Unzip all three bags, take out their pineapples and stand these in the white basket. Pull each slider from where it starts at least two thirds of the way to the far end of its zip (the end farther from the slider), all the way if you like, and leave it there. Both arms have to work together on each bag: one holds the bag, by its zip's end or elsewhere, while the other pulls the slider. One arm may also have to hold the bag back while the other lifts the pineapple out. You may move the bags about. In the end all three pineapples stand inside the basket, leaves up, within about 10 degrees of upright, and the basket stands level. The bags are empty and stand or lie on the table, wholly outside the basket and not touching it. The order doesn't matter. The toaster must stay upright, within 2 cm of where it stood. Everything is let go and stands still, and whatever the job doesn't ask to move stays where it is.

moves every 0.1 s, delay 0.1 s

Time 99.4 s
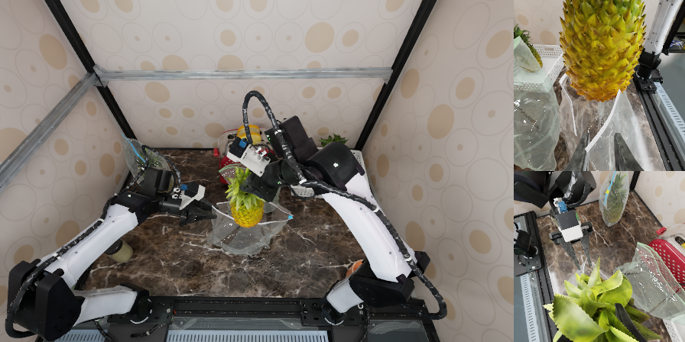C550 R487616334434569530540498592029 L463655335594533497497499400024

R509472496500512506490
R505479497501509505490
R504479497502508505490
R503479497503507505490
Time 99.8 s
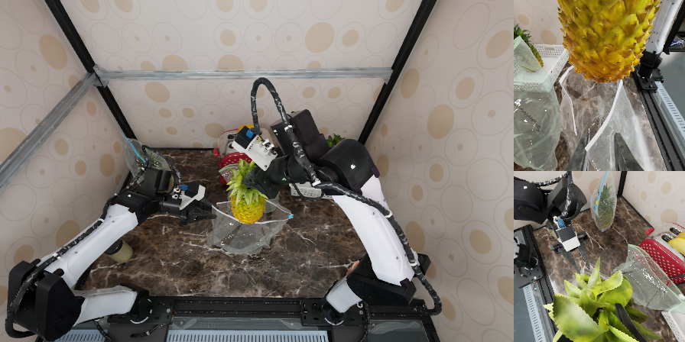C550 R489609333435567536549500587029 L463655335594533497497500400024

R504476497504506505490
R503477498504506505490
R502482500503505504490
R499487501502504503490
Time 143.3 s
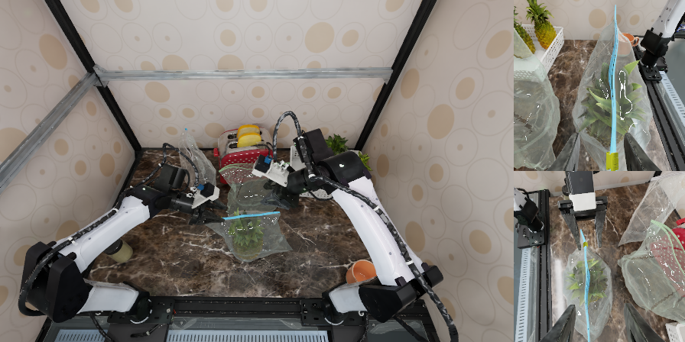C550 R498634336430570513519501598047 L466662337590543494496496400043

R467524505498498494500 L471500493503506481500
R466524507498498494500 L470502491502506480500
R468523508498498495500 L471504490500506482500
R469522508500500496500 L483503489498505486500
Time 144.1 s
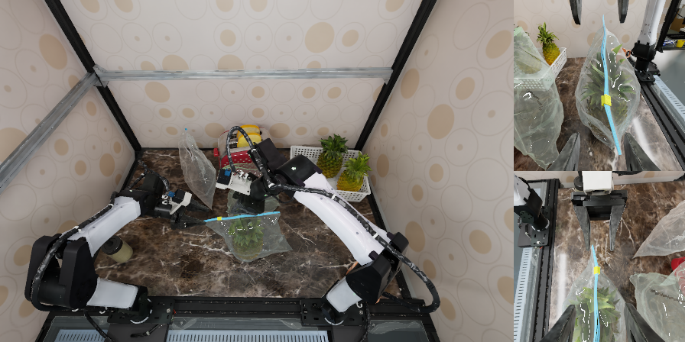C550 R477645335434575504507501600047 L453666337597524492491502400043

R490520507499503497500 L500496495496501495500
R491519506499503498500 L499498496496500496500
R492518505499503498500 L499499498497500498500
R493517506499503498500
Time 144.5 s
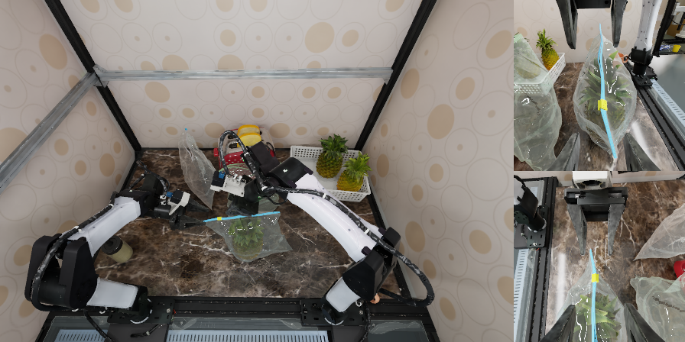C550 R473648336434575504507501600047 L453664336598520491490502401043

R493517506499503498500
R494517505499503498500
R494517505499503498500
R495515505499503498500
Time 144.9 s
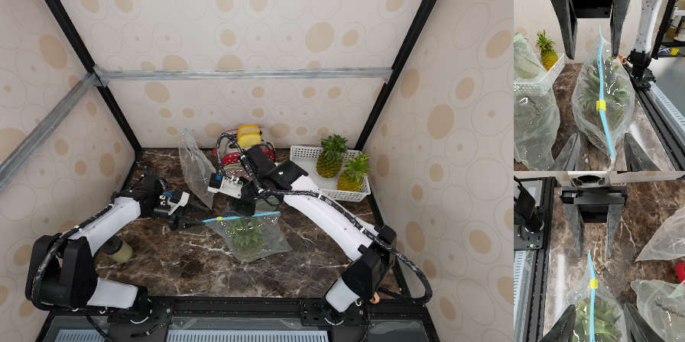C550 R471651336434575504508501600047 L453664336598519490490500400043

R497512505499503498500
R499511505499503497500
R500511504498503497500
R501511504498502497500
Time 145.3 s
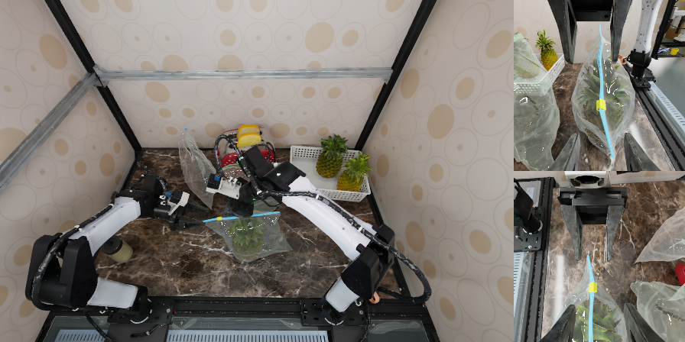C550 R470651337434575505508501600047 L453664336598519490490500400043

R501510504498502498500
R501508503499502498500
R502506502
R501503502
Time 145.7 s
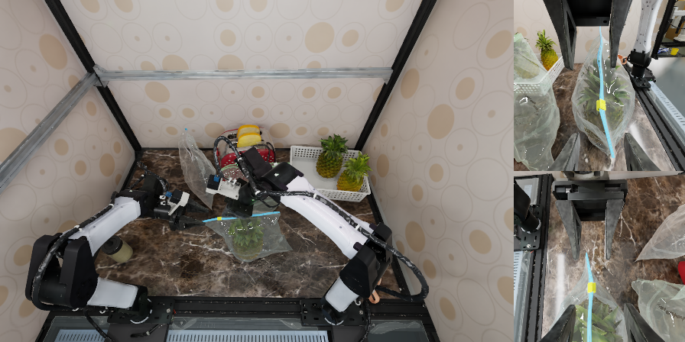C550 R470654337435576505509502600047 L453664336598519490490500400043

hold
hold
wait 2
R496508498
R492515497
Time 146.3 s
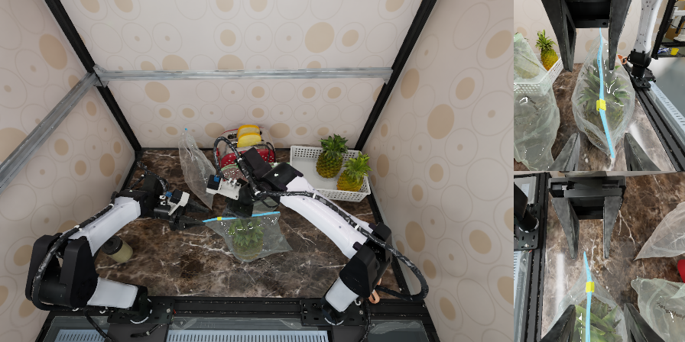C550 R470654338435576505510502599047 L453664336598519490490500400043

R489521495
R487517494
R488511497
R490507499 L503503499500497498500
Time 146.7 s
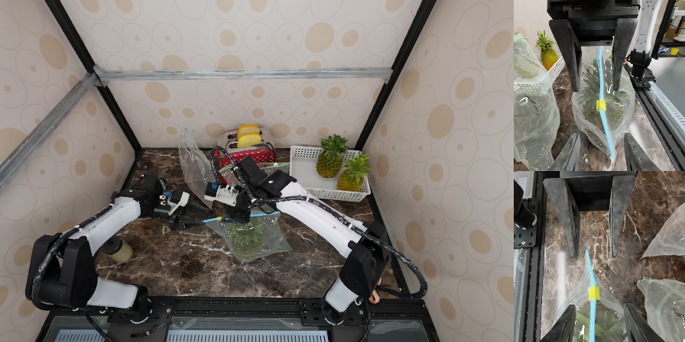C550 R468661336437577504510503599047 L453664336598519490490500400043

R491505500 L505506498500495497500
R492505499 L507505496500494496500
R493505498 L509496501503494495500
R494505497 L510493504505494495500
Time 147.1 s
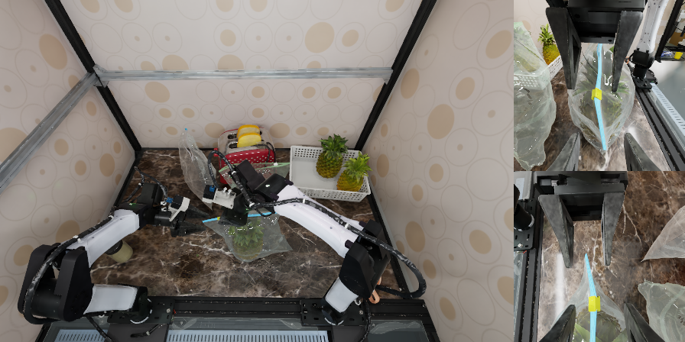C550 R466664336436577505510502599047 L453669333598517495496495400043

R494505497 L510494505504494495500
R495505497 L510493504505494496500
R496503498500499500482 L508489505505495496482
R497502498500500500482 L506487505506497497482
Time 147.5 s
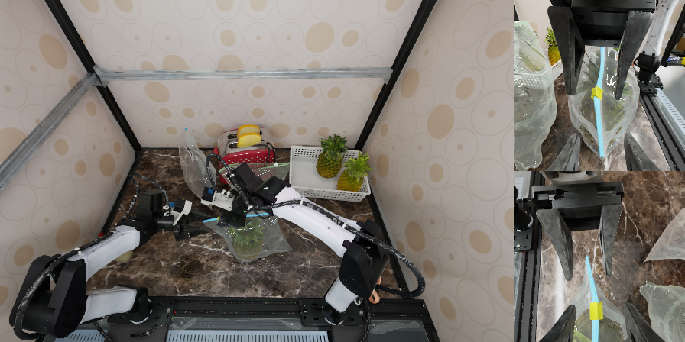C550 R465665336436577505510502599043 L455671333599514500501494400039

R497500498500499500491 L504487505506498498490
R498499498 L503489502506499499500
R498499498 L503492500505500499500
R498499498 L503492499505500499500
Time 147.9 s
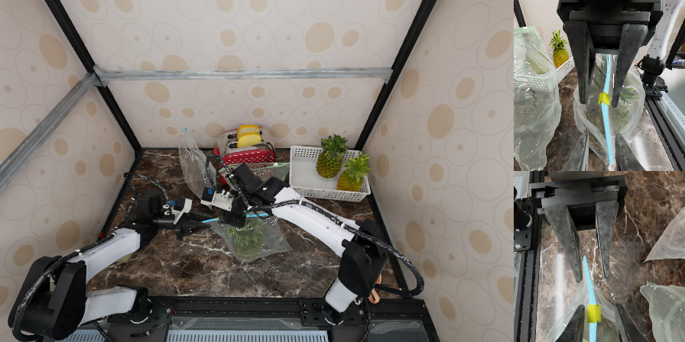C550 R465666336436577505511502599030 L456670334599513503503496400026

R498499498501499501470 L502494499504500499474
R498498498501499501470 L501497499502500500474
R499498501501500501489 L500499498500501500490
R501499505501502500492 L500500499499500500494
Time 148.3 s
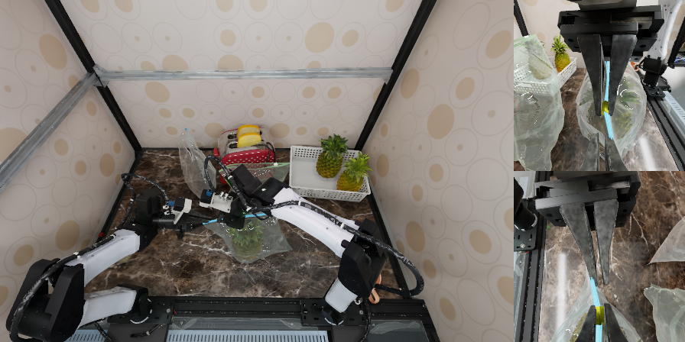C550 R464666334436576503508503600008 L456668334599512503503501400006

R501499505501502500492 L500500499499500500494
R501499504501502500492 L500500499499500500494
R500499503
R500498502
R500498502
R500499502
R500499502
R500499502
R500499502
R500499502
R500499502
R500499502
R500499502
R500499502
R500499502
R500499502
R500499502
R509496501
R517493500
R530488499
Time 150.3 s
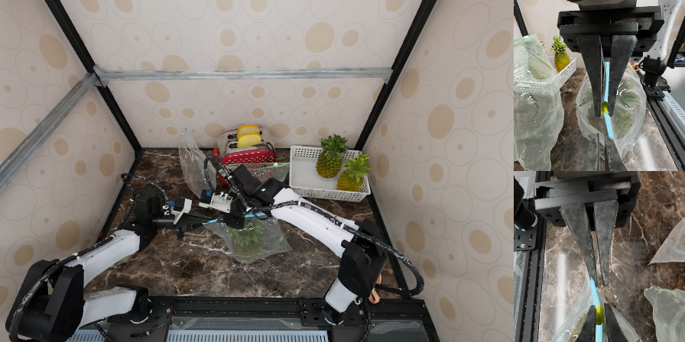C550 R464666334436576503508503600008 L456668334599512503503500400006

R542484499
R552481500 L498502502
R556479499 L497503502
R555480498 L497503502
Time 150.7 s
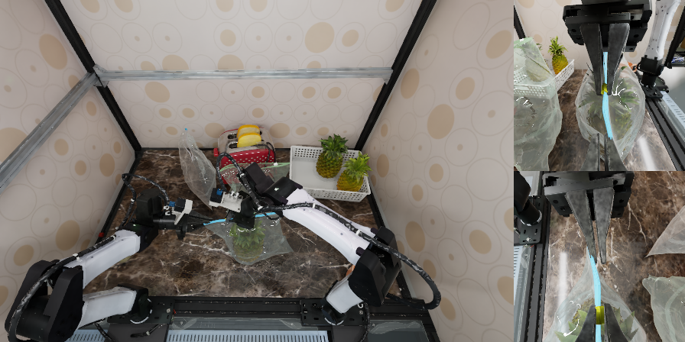C550 R473662332435576503508504600008 L457667333599511501501501400005

R554480498 L498503502
R539486498 L498504502
R538486497 L499504502
R536487497 L500503502
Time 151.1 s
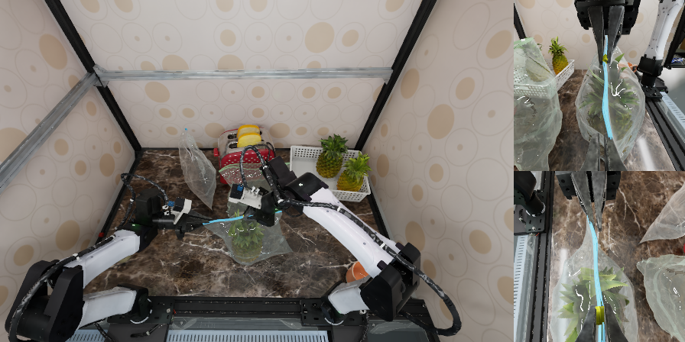C550 R486657332435576503509503600008 L457667333599511502501501400005

R534487497 L500503502
R532487496 L500503502
R529487496 L500502502
R527487495 L500502502
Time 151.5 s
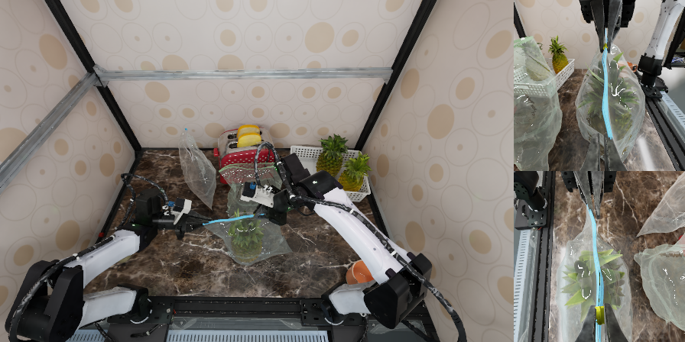C550 R494655332435576504509503599008 L457668333599511502502500400005

R524488495 L500502501
R517490495
R515491495
R514491495
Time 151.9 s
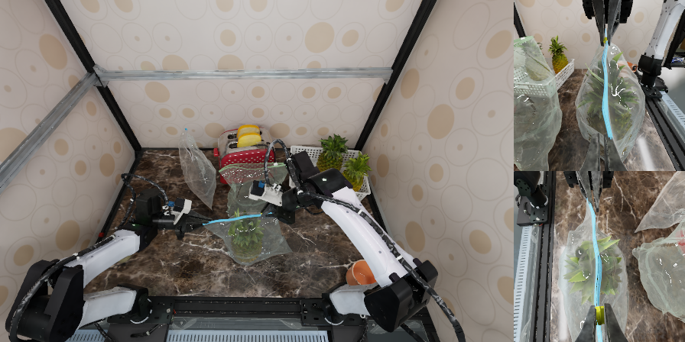C550 R499653332435576504510503599008 L457668333599511502502500400005

R516490495
R516490495
R516490494
R514491494
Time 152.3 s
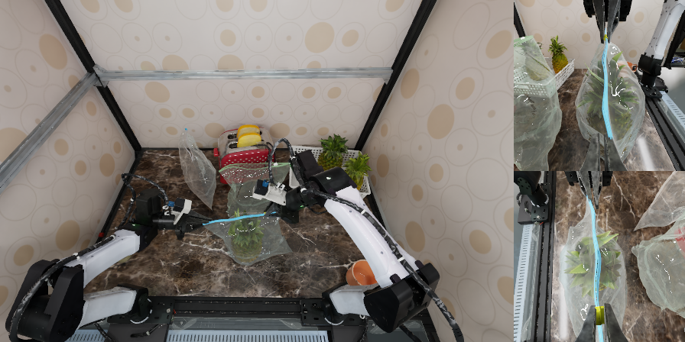C550 R502653332435576504510503599008 L457668333599511502502500400005

R511492494
R508493495
R507493495
R506493495
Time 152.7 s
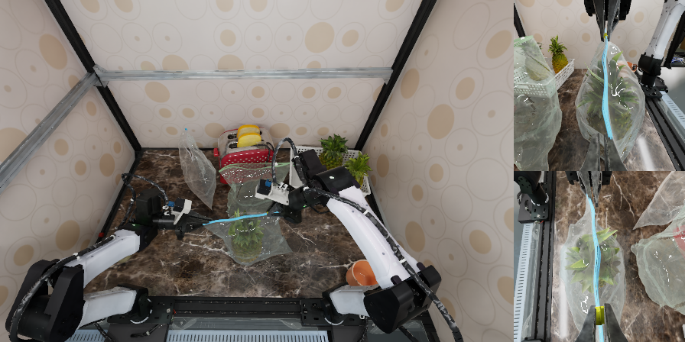C550 R503652332435576504510503599008 L457668333599511501501500400005

R505494495
R503495495
R501496496
R499497496
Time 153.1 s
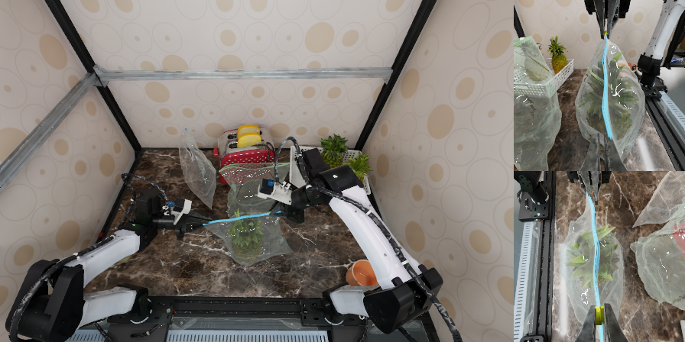C550 R505651331436576504510503599008 L457668333599511501501500400005

R498499497
R498499498
R498500498
R498500498
R498500498
R498500498
R498500498
R498500498
R498500498
R498500499
hold
R499500499500499501514 L500500502499499500519
R499500499500499501514 L500500502499499500519
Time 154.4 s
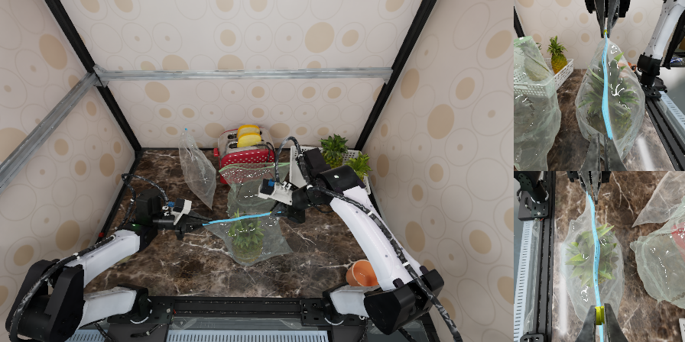C550 R506651331436577505510502599009 L457668333599511502502500400007

R499500499500499501511 L501498499500501499514
R499502499 L502491494504505497500
R499503499 L502489493505506497500
R499503499 L502489493505506497500
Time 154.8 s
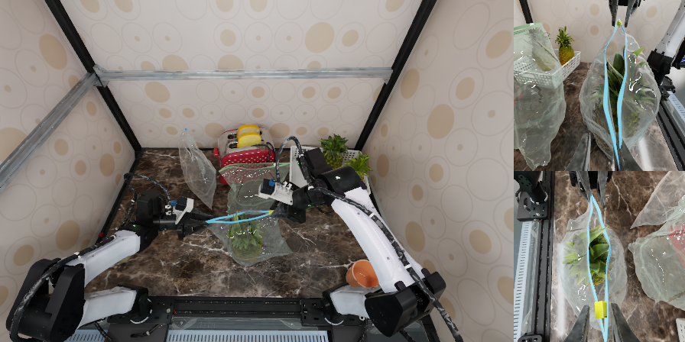C550 R506650331435576506510500599021 L456671336599515507508496400022

R499503499498499500512 L502490493504506497517
R499503499498499500512 L502490494504506497517
R499503499498500500507 L501491496504504497509
R499503499 L501492498503503498500
